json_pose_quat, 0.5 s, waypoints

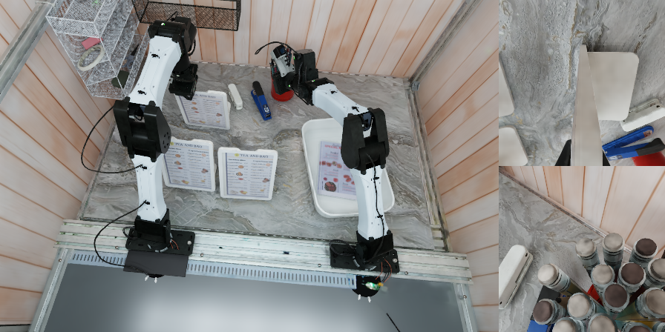R 586 -3 126, 66 53 -53, 64 -77 1, 3. L 418 265 192, 9 0 -100, 99 -7 9, 15. Camera -188 38 921, 46 2 -89, 8 -100 2
{"right": {"position": [0.586, -0.003, 0.126], "rotation": [0.159, -0.823, -0.298, -0.457], "gripper": 0.003}, "left": {"position": [0.418, 0.265, 0.192], "rotation": [0.031, 0.730, 0.682, 0.033], "gripper": 0.015}}

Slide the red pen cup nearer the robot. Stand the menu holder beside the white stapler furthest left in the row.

{"right": {"position": [0.582, -0.006, 0.128], "rotation": [0.159, -0.832, -0.302, -0.437], "gripper": 0.000}, "left": {"position": [0.424, 0.264, 0.225], "rotation": [0.068, 0.727, 0.680, 0.064], "gripper": 0.000}}
